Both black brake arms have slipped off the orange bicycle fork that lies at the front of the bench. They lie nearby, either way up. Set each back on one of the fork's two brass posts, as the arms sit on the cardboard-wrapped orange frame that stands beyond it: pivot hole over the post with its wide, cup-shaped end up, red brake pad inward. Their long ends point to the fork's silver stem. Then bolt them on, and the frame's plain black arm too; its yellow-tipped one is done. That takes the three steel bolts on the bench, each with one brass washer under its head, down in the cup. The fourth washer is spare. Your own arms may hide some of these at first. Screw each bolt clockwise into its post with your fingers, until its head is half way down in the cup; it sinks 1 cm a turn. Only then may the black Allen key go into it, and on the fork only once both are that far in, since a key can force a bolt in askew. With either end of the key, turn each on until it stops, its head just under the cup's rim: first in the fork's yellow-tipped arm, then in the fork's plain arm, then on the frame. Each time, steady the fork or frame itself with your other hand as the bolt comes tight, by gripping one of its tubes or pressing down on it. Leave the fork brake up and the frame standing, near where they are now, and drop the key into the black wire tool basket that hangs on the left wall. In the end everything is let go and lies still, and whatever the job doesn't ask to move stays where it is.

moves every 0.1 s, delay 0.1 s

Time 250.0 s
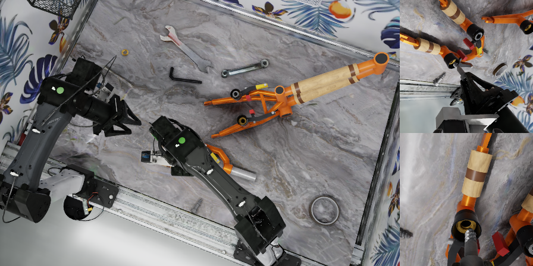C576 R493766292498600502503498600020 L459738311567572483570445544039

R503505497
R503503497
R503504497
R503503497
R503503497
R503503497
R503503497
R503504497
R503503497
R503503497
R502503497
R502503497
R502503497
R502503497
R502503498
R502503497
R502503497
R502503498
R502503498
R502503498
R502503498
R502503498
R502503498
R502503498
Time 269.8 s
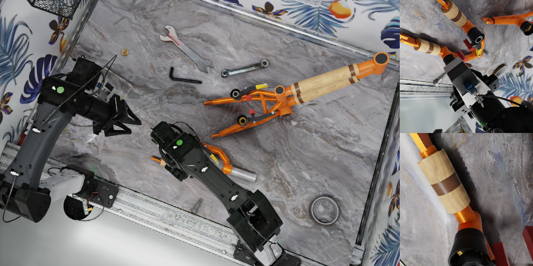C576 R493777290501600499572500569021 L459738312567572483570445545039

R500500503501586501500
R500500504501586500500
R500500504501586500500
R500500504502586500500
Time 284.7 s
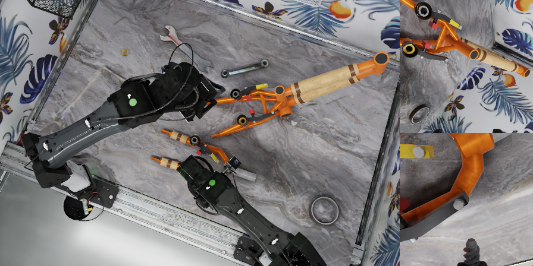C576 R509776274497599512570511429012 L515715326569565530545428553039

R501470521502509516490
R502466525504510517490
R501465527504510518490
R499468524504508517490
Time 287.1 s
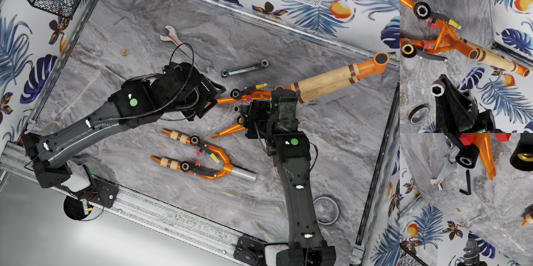C576 R533739326458571556483555418012 L516715327570565530545428552039

R497470521512501508490 L513514507
R496475516511500507490 L514516507
R495477514510499506490 L514516507
R495480512510499505490 L513516506
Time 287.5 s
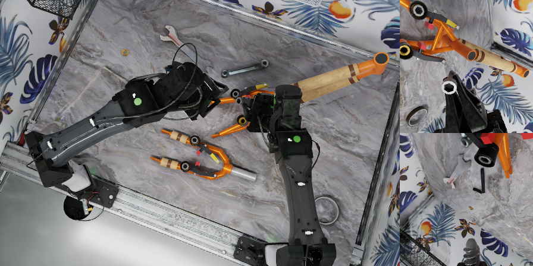C576 R534736331457566562477558422012 L518716328570564530544427552039

R495483511509499505490 L512515506
R495486511508499505490 L512515506
R495487509507499504490 L511514505
R495487508507498504490 L510512504
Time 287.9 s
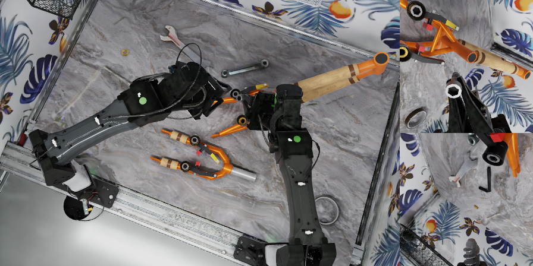C576 R534735332457564564475560424012 L519718329570564530544427552039

R495487507506498504490 L508511503
R495487506506498504490 L507510503
R494487506506498504490 L506510503
R494487506506498504490 L506510503
R494487506506498503490 L506510503
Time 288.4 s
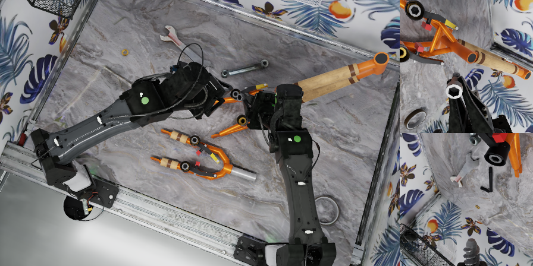C576 R534735333457564564474560424012 L520718329570564530544427552039

R494487506506497503490 L506510503
R494487506506497503490 L506510503
R494487506506497503490 L506510503
R494487505506498503490 L506510503
R494486505506497503490 L505508503
R495487505506498503490 L503504501
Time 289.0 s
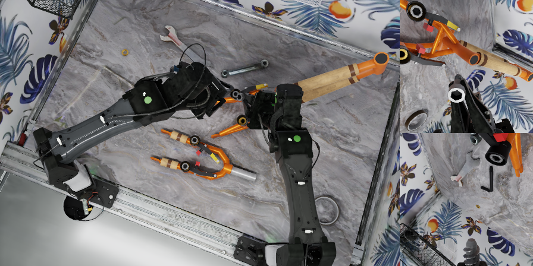C576 R534735333457563565474560424012 L521721329569565530545428552039

R495488504505498503490
R496489504505498503490 L500497500
R496489503505498502490 L500498500
R496490503504499502490 L500498500
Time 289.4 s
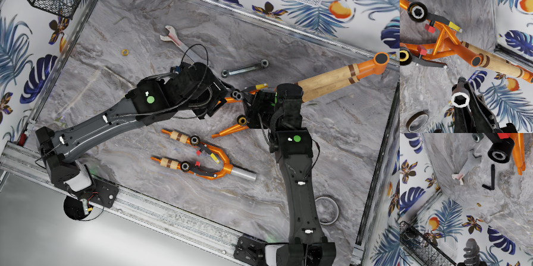C576 R534734333456562565474561425012 L522722330569566530546428553039

R496490503504499502490 L500498500
R496490503504499502490 L499498500
R496490503504499502490
R496490503504499502490 L500498500
R496490503504499502490 L500498500
R497491503504499502490
R498492502503499502490 L499498500
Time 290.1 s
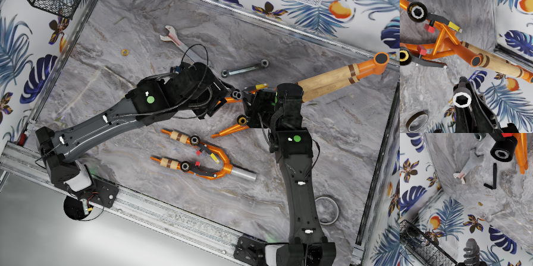C576 R534734334456561566474561426012 L522722330569566530546428553039

R498494501
R498495500 L500498500
R499496500
R499496500 L499498500
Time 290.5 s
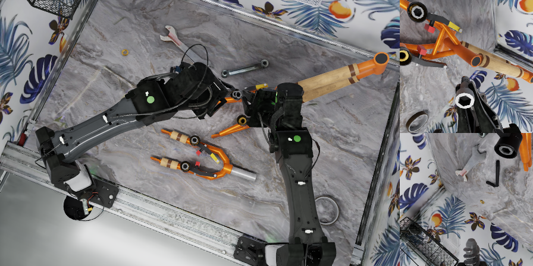C576 R533733334455560566474562426012 L522722330569566530546428553039

R499496500
R499496500
R499496500
R499496500
R499496500
R499496500
R500497500
R500497500
R500497500
R500497500
R500497500
R500497500
R501497500
R501497500 L502501501
R500497500 L505504502
R500497500 L510509504499500499500
R500497500 L513514505499500498500
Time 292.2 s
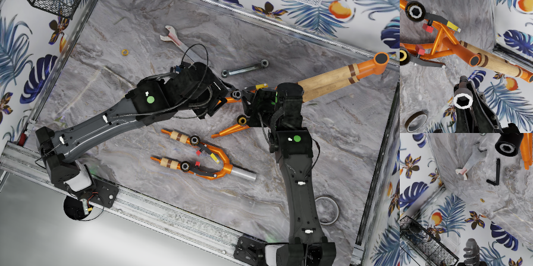C576 R533733334454559566474562426012 L522721330570565530545428552039

R501497500 L514517505
R500497500 L515519505
R500497500 L515517505
R500497500 L513515504
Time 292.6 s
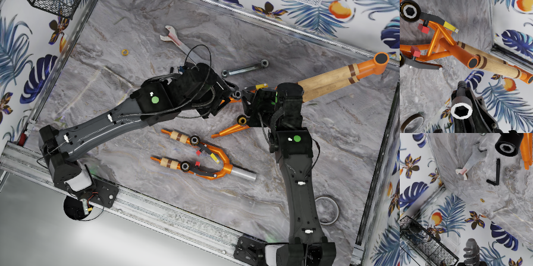C576 R533733334454559566474562426012 L525724331571564531543427552039

R501497500 L511514503
R501497500 L510514503
R500497500 L511515503
R500497500 L511516503
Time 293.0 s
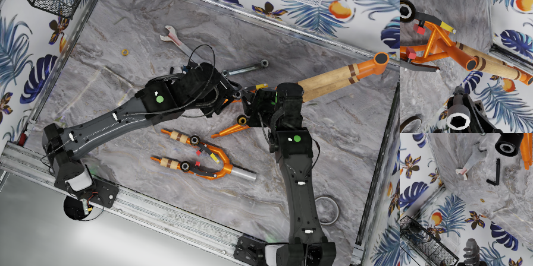C576 R533733334454559566474562426012 L527725332571563531543426552039

R500497500 L510514502
R500497500 L508511501
R500497500 L506508500
R500497500 L505507500
